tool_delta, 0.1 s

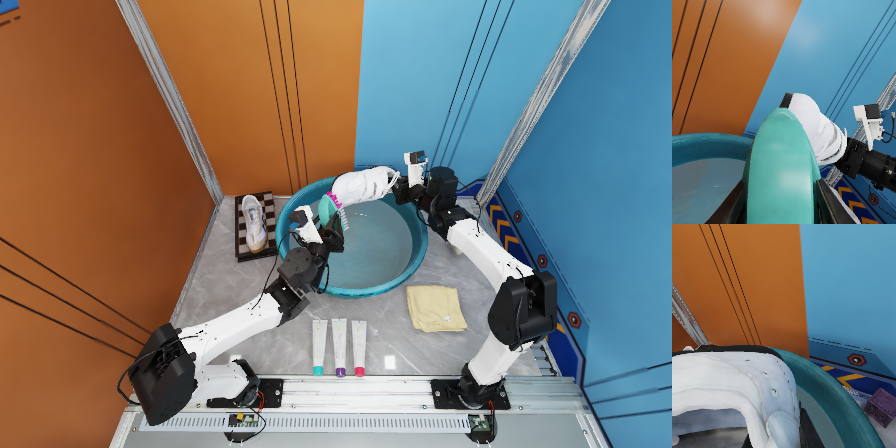R 175 564 643, -50 21 84, 87 16 47, 22. L -16 530 466, 28 -18 94, 83 -44 -33, 43. Camera 882, 0 77 64, 100 0 0

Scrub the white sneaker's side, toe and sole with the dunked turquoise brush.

R499499500502499500478 L509508525501493501457
